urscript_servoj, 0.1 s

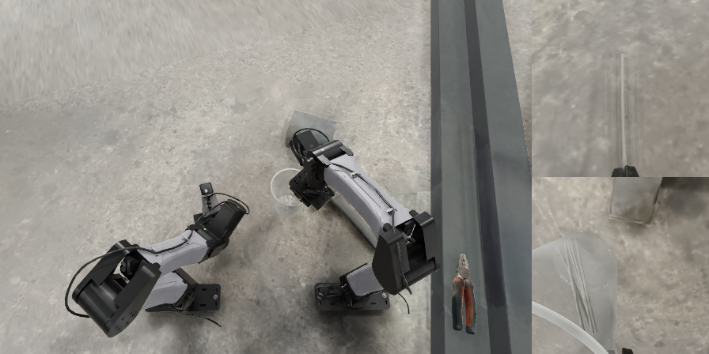R joints 26 85 69 -69 -1 72, 237 -105 136, 5 6 -100, -71 -70 -8, 5. L joints -39 70 17 -3 -39 -42, 253 168 44, 73 22 -65, 27 -96 -3, 2. Camera -123 17 952, 47 -1 -88, -1 -100 1
servoj([0.4487, 1.4855, 1.2059, -1.2095, -0.0229, 1.2491]) # right
rq_move(240) # right
servoj([-0.6868, 1.2152, 0.2913, -0.0591, -0.6740, -0.7409]) # left
rq_move(249) # left

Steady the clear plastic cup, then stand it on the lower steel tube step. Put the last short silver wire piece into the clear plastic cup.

rq_move(243) # right
servoj([-0.6842, 1.1936, 0.3257, -0.0875, -0.6880, -0.7380]) # left
rq_move(255) # left
